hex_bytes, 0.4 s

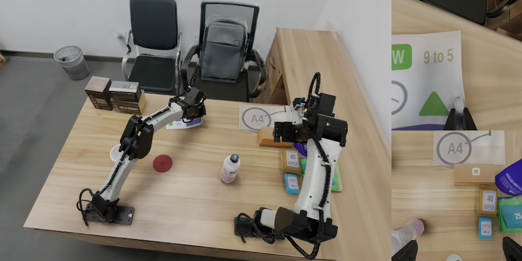R 347 636 396, 4 88 48, 100 -1 -7, 94. L 47 884 677, 35 79 50, 91 -42 2, 8. Camera 942, 2 84 54, 100 -3 0

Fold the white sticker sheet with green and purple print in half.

8008008008008008000008FE79367280C80E7E8FFF
